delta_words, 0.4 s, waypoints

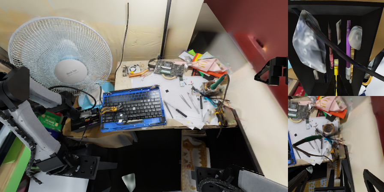R 366 283 214, 7 88 46, 99 -1 -12, 93. L -419 735 255, -1 100 3, 31 3 -95, 4. Camera 590, -3 86 50, 100 4 0

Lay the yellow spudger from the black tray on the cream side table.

R right 0 L right 2 up 14 near 4 tipnear 1 close 4
